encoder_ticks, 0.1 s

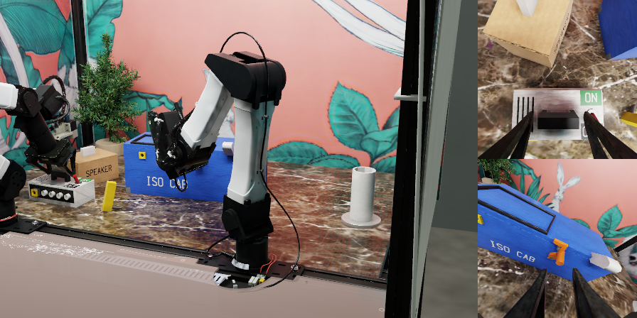R joints 65 82 29 32 54 -5, 266 -61 132, 96 12 -25, 22 -88 42, 36. L joints -8 44 28 -43 0 -2, 204 292 77, 49 -3 -87, -4 -100 1, 74. Camera -973 -642 518, 90 34 -27, 35 -94 0
2784,2975,2380,2407,2667,1994,36,1960,2551,2366,1557,2045,2023,74

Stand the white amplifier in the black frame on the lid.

2784,2976,2380,2407,2667,1993,36,1953,2564,2360,1566,2041,2016,75
